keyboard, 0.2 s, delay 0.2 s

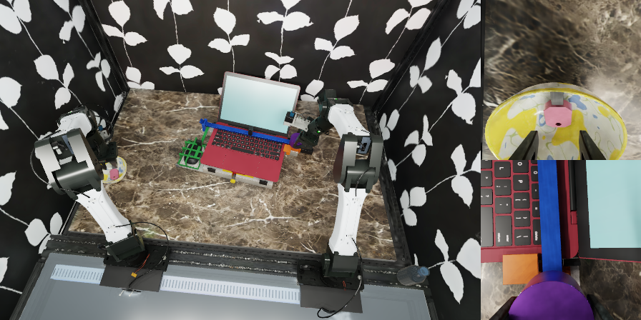R 236 832 626, -43 89 15, 34 1 94, 56. L -462 844 512, 0 100 -3, 97 1 24, 34. Camera 909, 1 84 54, 100 -2 0

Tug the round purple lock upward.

R> r3 x41 L> d27 r1 w8 i2 e3
